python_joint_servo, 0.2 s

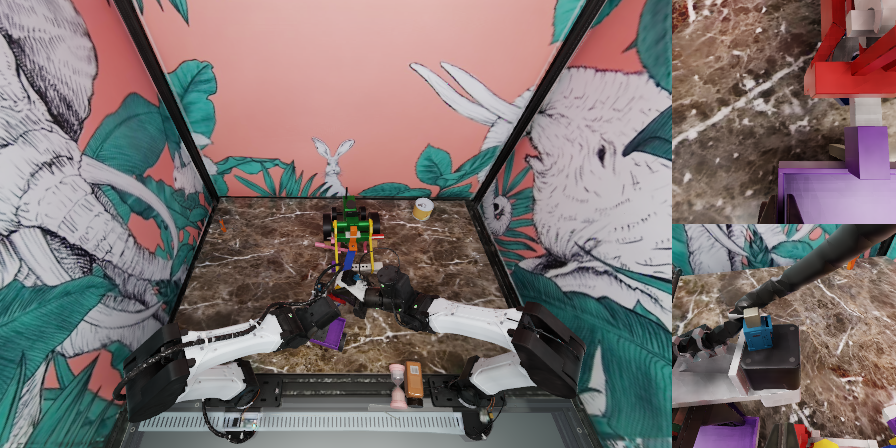R joints 51 83 39 21 -20 -11, 219 57 158, 28 89 -37, 96 -29 3, 1. L joints -59 69 35 -31 -20 -37, 182 115 60, 48 -15 -86, -30 -95 0, 3. Camera -118 71 880, 63 -2 -77, 0 -100 2
right.servo_j([0.893, 1.446, 0.675, 0.364, -0.349, -0.190])
right.gripper.move(0.001)
left.servo_j([-1.022, 1.212, 0.607, -0.549, -0.353, -0.647])
left.gripper.move(0.003)

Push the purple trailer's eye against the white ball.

right.servo_j([0.885, 1.448, 0.676, 0.366, -0.356, -0.191])
right.gripper.move(0.002)
left.gripper.move(0.000)
